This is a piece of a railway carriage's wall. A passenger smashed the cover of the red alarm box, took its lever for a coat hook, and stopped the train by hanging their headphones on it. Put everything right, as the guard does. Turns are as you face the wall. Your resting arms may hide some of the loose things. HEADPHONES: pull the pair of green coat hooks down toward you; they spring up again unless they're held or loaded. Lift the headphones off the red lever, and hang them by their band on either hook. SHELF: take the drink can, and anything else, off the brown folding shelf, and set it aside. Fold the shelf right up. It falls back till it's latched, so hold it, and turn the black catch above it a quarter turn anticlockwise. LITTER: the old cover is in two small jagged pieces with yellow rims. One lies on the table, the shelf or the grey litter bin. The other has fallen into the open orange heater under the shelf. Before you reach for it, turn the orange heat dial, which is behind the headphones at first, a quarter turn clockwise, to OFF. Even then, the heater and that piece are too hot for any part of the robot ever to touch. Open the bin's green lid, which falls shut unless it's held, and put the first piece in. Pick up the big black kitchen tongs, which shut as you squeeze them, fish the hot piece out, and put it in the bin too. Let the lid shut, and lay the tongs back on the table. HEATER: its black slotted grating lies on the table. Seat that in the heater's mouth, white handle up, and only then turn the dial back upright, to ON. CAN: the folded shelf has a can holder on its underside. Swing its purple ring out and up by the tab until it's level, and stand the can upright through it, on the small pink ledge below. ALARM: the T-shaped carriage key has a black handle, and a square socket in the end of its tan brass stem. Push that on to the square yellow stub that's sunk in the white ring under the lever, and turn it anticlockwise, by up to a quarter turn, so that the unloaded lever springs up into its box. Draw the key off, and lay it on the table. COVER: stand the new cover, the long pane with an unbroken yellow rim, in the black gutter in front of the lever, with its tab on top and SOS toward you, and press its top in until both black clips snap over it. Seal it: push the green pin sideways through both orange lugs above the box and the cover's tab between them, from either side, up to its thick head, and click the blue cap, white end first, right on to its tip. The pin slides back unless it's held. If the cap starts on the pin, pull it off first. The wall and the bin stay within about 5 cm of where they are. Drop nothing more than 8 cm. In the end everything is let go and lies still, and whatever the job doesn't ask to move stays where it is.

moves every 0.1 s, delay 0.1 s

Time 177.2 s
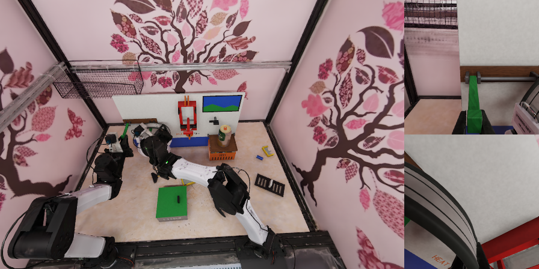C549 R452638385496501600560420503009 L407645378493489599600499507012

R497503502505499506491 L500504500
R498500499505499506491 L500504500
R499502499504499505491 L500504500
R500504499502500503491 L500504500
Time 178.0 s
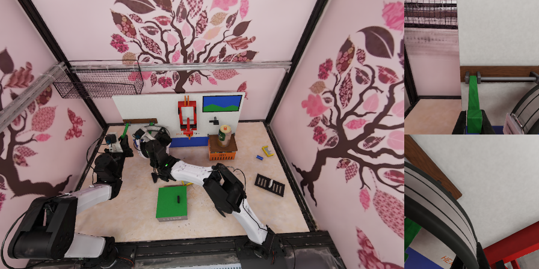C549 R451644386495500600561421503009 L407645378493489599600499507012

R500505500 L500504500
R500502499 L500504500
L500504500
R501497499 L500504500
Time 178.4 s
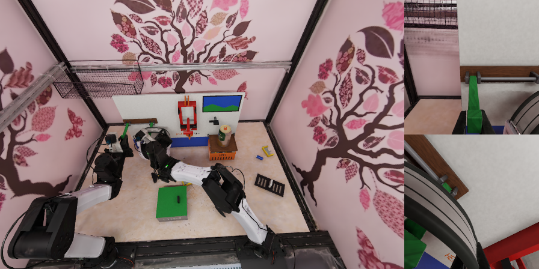C549 R451646386495500600561421503009 L407645378493489599600499507012

R501498499 L500504500
L500504500
R500498500 L500504500
R500498500 L500504500
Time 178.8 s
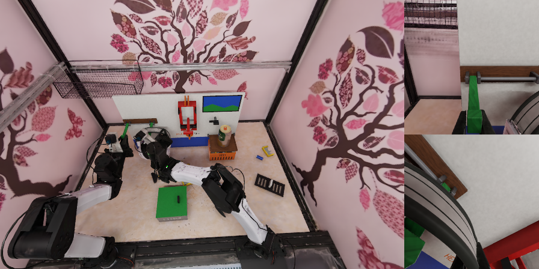C549 R451646386495499600561421502009 L407645378493489599600499507012

L500504500
L500504500
L500504500
L500504500
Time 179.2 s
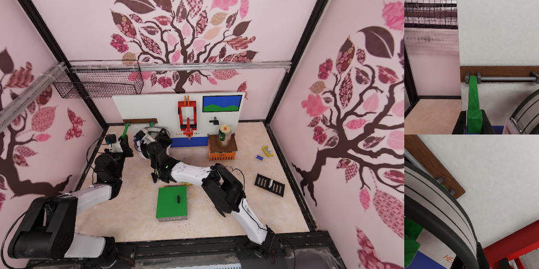C549 R451645386495498600562422501009 L407645378493489599600499507012

R500501500499500500540 L500504500498500500528
R500501500499500500540 L500504500498500500528
R500501500499500499534 L500496501501500500516
R500503500498500498508 L500482502506500500500
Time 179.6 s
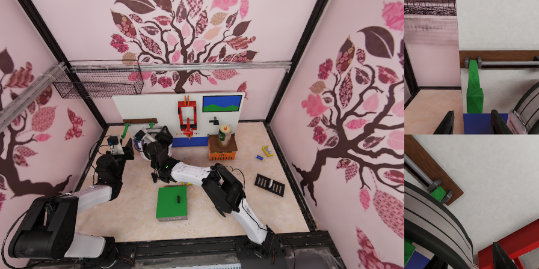C549 R451645386495497600563422501049 L407651378493496600600500507039

R500503500 L500479501507500500500
R500503500 L500480501507500500500
R500503500 L500480501507500500500
L500481501507500500500
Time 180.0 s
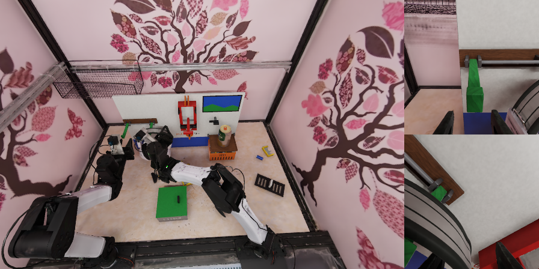C549 R451645386495498600563422501054 L407651378493496600600500507039

R501498492500500500500 L500486493505500500500
R502494483501500502500 L500492484503500500500
R503494466 L503500468501502500500
R504490450502501504500 L505509454499505501500
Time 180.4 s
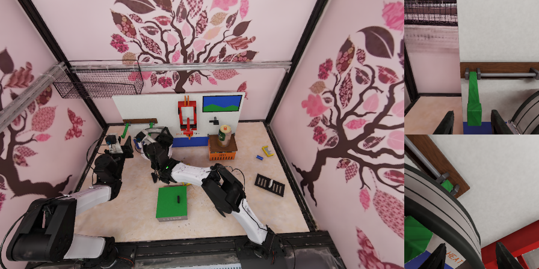C549 R452648384495500600560420503054 L407646376494490599600499506039

R509485443502501506500 L511526456495515503507
R514483444501501507500 L516538465491524506507
R540489464498503513508 L520553476486531508511
R561496483495505517508 L524560478483535509508
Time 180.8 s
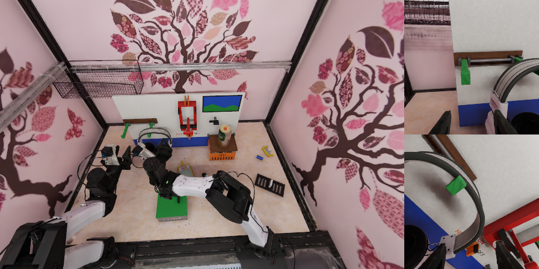C549 R452649367492502600560420507056 L409650364506492599600501494047

R575499497493507523510 L529566477480539508511
R579501504492507526506 L532575473476541507507
R575503504491505528509 L532578468473541505511
R571507501490503528506 L532576464473542503508
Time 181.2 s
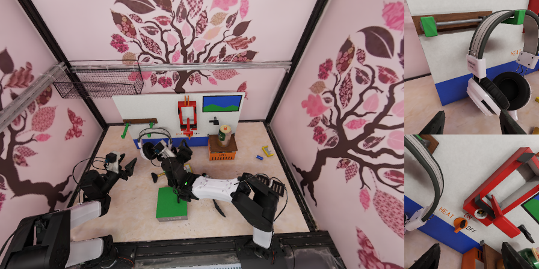C549 R476647365498508600575434507069 L414666360537509592592505462060

R568509500490501528509 L529563465476539502509
R567512500490501528506 L526553465480535501505
R566514500489501528509 L524543465483531500507
R563514499489500528507 L521539465484527499505
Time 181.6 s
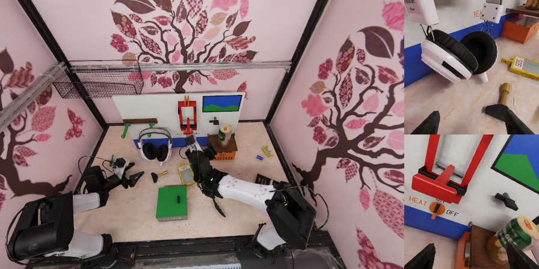C549 R501646368501516599591459506080 L422682355564528571574499433071

R561512499490499528509 L518533468486524499506
R558511499491499528506 L516530469487522499500
R542507500494498523505 L512523478495520501500
R526505500497497518500 L509517486502518502500
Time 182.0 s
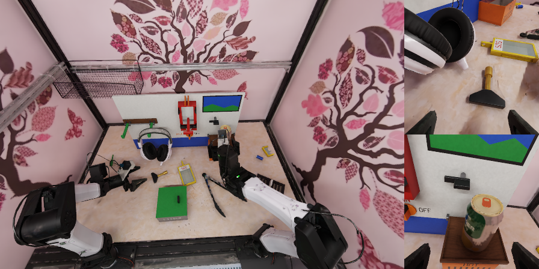C549 R526645370502523597599487501090 L425690352576536554558498419078

R507507499498495510500 L508511486501513500500
R498509498498495505500 L508508484498509497500
R495508497498496502500 L508506481495506495500
R498507498 L508506482493504494500
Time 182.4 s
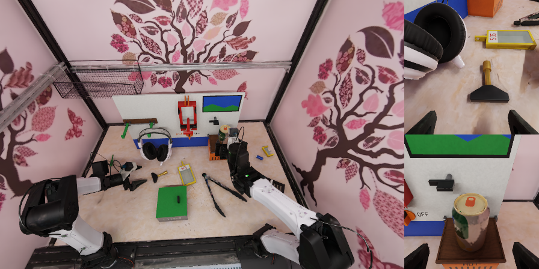C549 R530645370497525597600499504091 L426692352579537549549508413078

R500506498 L507506483492503494500
R500505498 L507506484492503493500
R501503498 L506506485492503494500
L505506488493502495500
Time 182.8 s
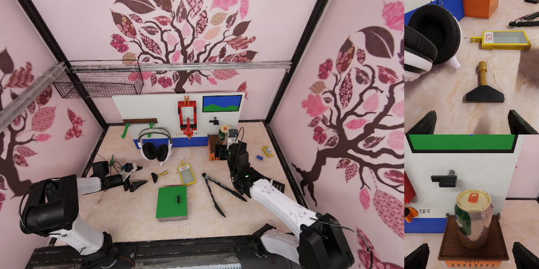C549 R529646370495527596600500505091 L427692351581536546547506412078

L503503491495501497500
L501502495497500499500
L500502497
hold
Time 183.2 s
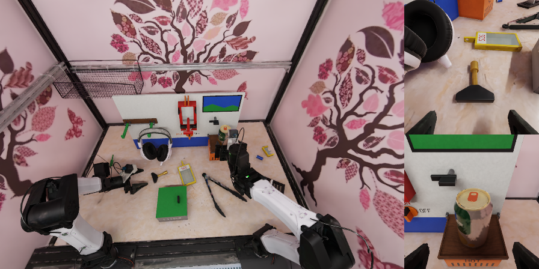C549 R530646369495526596600500505091 L428693348583535543546500411078

hold
hold
hold
R499497508502500501500 L501500509506500502500
R498495516504500502500 L504499517512500503500
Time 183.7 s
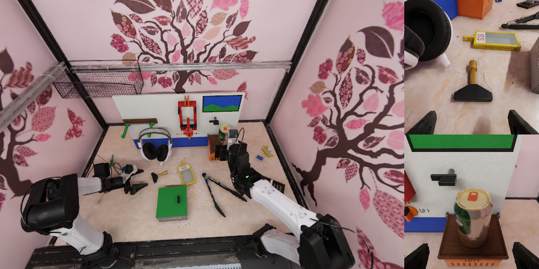C549 R530646369495526596600500505091 L428693348583535543546500411078

R498498528504500501500 L511506519512500503500
R496500537504499501500 L517512519509500502500
R495494531504499501500 L514510516505500502500
R494488529505498501500 L510509515503498502500
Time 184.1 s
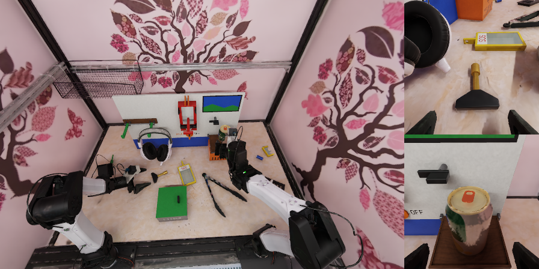C549 R531651376496528596600500504091 L432696350584532543544506410078

R493486526505498501500 L507508513501497502500
R495489527505499501500 L508511511499497502500
R495494524503499501500 L508514506496497501500
R495495520 L507513504496497501500
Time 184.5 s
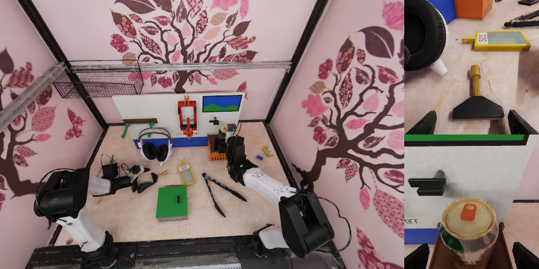C549 R530652383496527596600500504091 L435698352584532543544505410078

R496491517503499500500 L504512504496497502500
R496490516503499500500 L503511504496497502500
R496490513503499500500 L502508505498497502500
R496492513 L501506506499498503500
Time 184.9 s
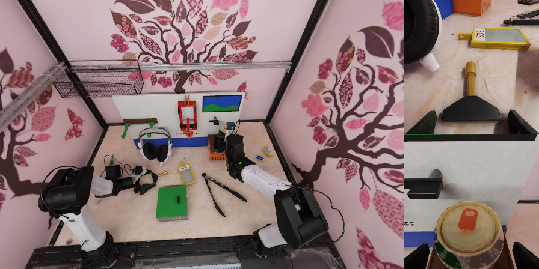C549 R530653386496527596600500504091 L436701351585533542544500410078

R496494514 L500504506500498503500
R496495515502499500500 L500503506500498503500
R496493513 L500503506500498503500
R496491510 L500503506500498503500
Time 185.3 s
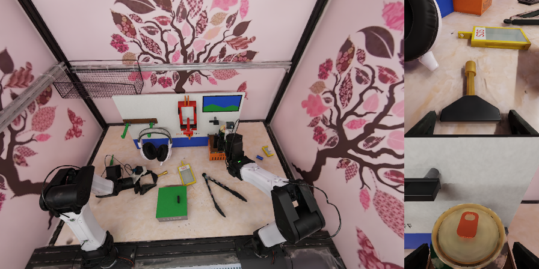C549 R530654388496528596600500504091 L437702351585534542545499410078

R496490509 L500502505
R497491508 L499501505
R497491508 L499500505
R497493506 L499500504
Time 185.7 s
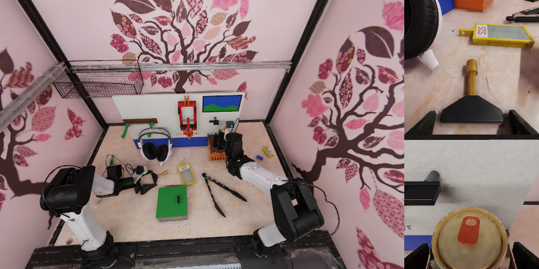C549 R529653389495527596600500505091 L437703352583535542546499411078

R498496504
R499498502
hold
hold
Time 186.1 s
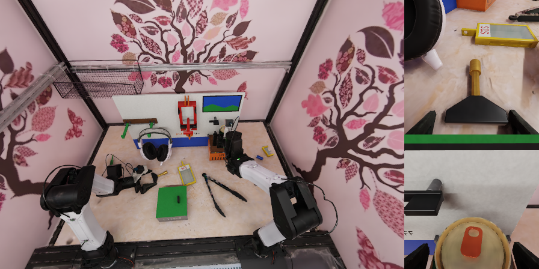C549 R529652390495526597600500505091 L437703353583536543546500411078

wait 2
L502500499
L503500499
R500500500499500500460 L503500499500501500463
R500501500499500500460 L501500499500501500463
R500501499499500500478 L500500499500500500480
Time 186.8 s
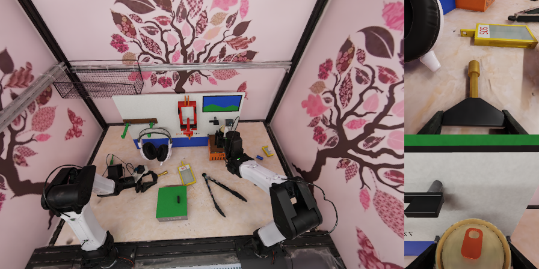C549 R529651390495525597600500505069 L437703353583536543546500411061

R499502499499500500486 L500500499500500500481
R499502499499500500486 L500500499500500499481
R499502499499500500486 L500500499500500500481
R501501497496500499490 L499496494496500499490
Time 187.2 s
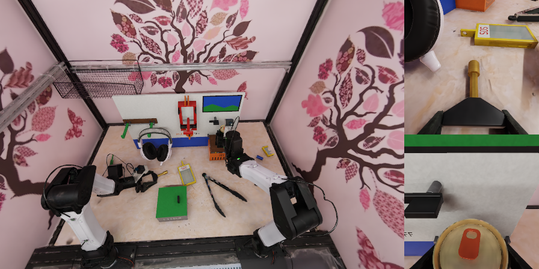C549 R529651391495525597600500505066 L437703353583536543546500411061

R502500495492500497490 L498491489492500499490
R507484495494500498490 L497473492496499500490
R512467494497499499490 L497455496502497500490
R535462492502499501490 L504441500509490501490
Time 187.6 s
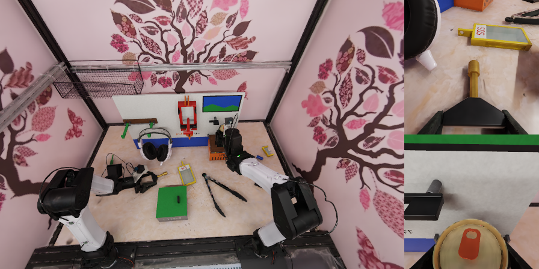C549 R529651391495531595600498506066 L437700351583537541546496411061

R555458492508499502490 L512437499511482500490
R569457494512499502490 L519450491503476499490
R569460495515498501490 L523457491498473498490
R557474499513495500490 L517464495495469498490
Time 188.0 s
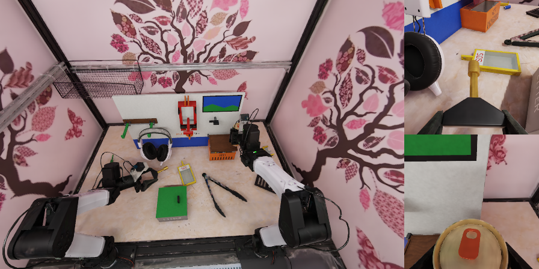C549 R549647390499535594600500502066 L443683347576536554557504418061

R546483504513494499490 L513470497493467499490
R527482507514493498490 L510474500494466499490
R514482511515493497490 L509476504496466500490
R509481515517493497490 L509472510499466500490
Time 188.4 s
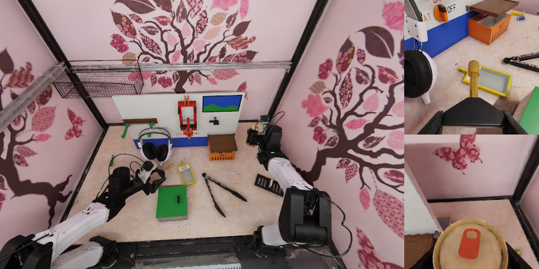C549 R569650391500535594600502499066 L453675343563540567573501431061

R514479519519494496490 L510463516503465499490
R517490530520496495490 L513458520506464498490
R517501538520498495490 L515460522507464498490
R504512542518497495490 L517468523505463500490
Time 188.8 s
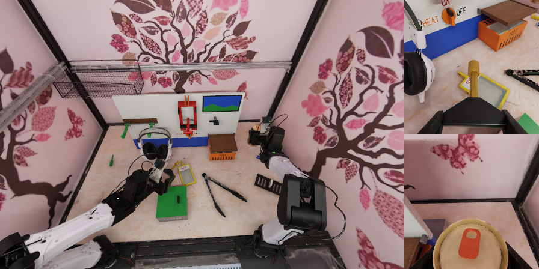C549 R573657397497533594600502503066 L464669343545544578586502449061

R495512542517497496490 L517472523505463502490
R492500533518497496490 L518471523506463502490
R492488527520497496490 L517471522506463502490
R496480519520499496490 L517468524507466498490
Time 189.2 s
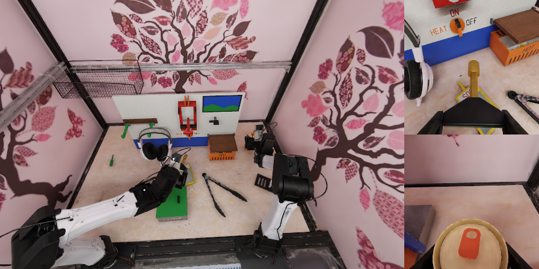C549 R573680405495537593600503505066 L477664348521545587596507473061

R498488513516499497490 L518465525508468495490
R498496507511500498490 L509467531509475493490
R497503503506500499490 L502469536510480492490
R497503501503500499490 L493476538509486493490
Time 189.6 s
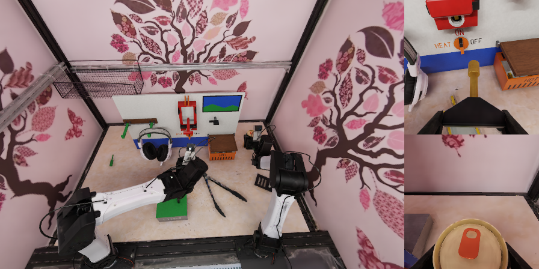C549 R573680409495528596600501506066 L488658356503541591600504495061

R497503499 L490478542508490494490
R497503499 L488481539507492496490
R497503499 L491482533506495498490
R497503499 L497483521505498499490
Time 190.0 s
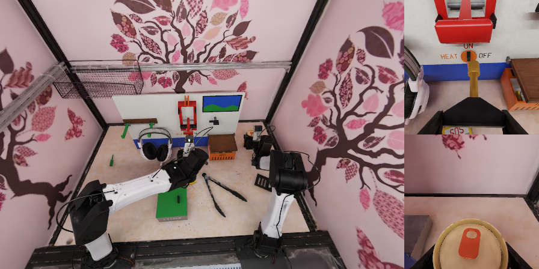C549 R573680409495526596600500506066 L485657367495539592600501504061

R497503499 L499483512505499498490
R497502499 L500483507505499498490
R497502498 L499482506505498497490
R497503498 L498483506505498497490
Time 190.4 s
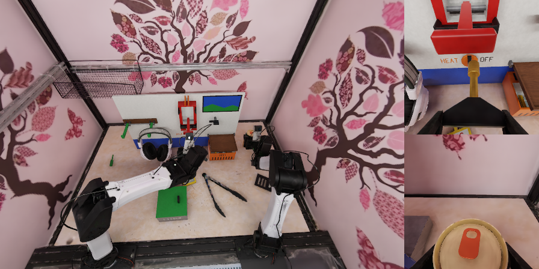C549 R573680409495525597600500506066 L485657370495539592600502504061

R498503498 L498483506504498497490
R499502498 L498484506504498497490
R499503498 L497487505503498498490
R499503498 L497492503502498499490
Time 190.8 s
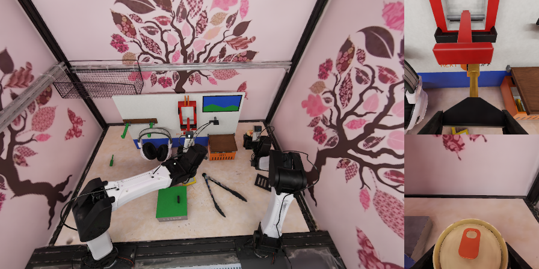C549 R573680409495525597600500505066 L486654371496537593600500504061

R499503499 L497496501
R499502499 L497497500
R499502499 L497498500
R499502499 L498498499
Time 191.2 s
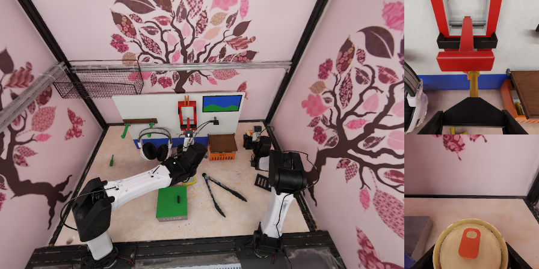C549 R573680409495524597600499505066 L485653371495536593600500505061

R500503499 L498499499
R499502499
R499503499
R499502499
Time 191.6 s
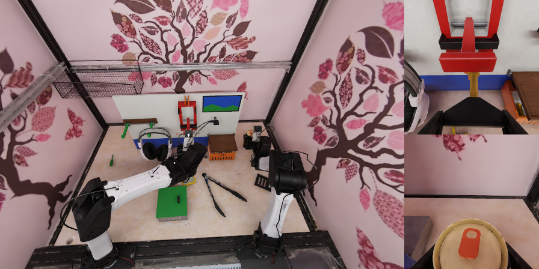C549 R573680409495524597600499505066 L485653371495535593600500506061

R500502499
R500502499
R500502499
R499502499
R500502499
R500502499
R500502499
R499502499
R500502499499500500523
R499502499499500500523
R500501500500500500516
R502492503503500499500
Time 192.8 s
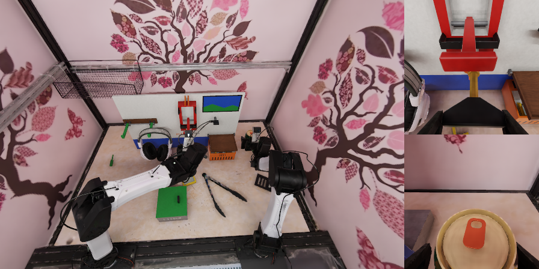C549 R572683408494529596600501506087 L485653371494535593600500506061

R503489504505501499500
R504489504505501499500
R504487496505501499500 L500501503
R504486487504501499500 L499501506
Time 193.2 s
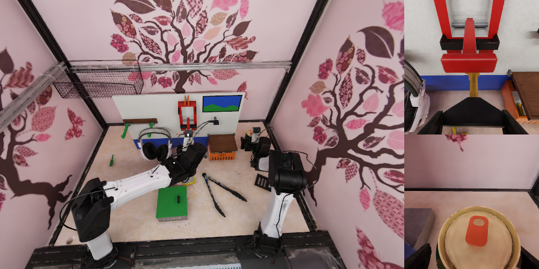C549 R572683408494529596600501506087 L485652371495535593600500506061

R503483469 L498500511
R502476457503500501500 L497500515
R495473455499500512494 L500500515500500500490
R486476458494499523494 L504500514
